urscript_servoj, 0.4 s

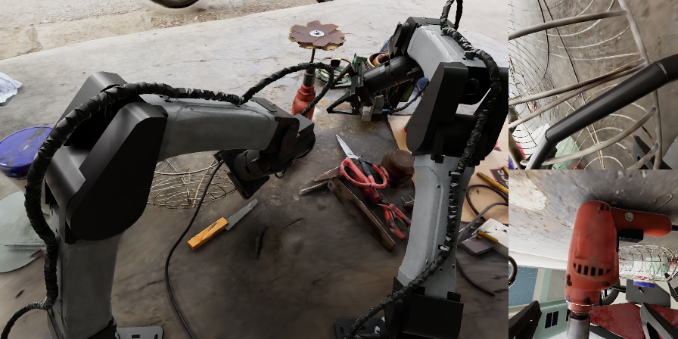R joints -12 140 135 -78 -53 94, 510 -225 151, 25 76 -60, -96 26 -7, 93. L joints -49 117 88 -64 -40 -5, 324 38 79, 45 45 -77, -55 -54 -64, 72. Camera -68 -2 551, 65 -3 -76, -4 -100 1
servoj([-0.2140, 2.4355, 2.3529, -1.3578, -0.9198, 1.6437]) # right
rq_move(0) # right
servoj([-0.8632, 2.0449, 1.5335, -1.1141, -0.6910, -0.0849]) # left
rq_move(58) # left

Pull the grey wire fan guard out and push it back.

servoj([-0.7544, 1.9990, 1.4736, -1.0223, -0.7079, 0.0656]) # left
rq_move(71) # left
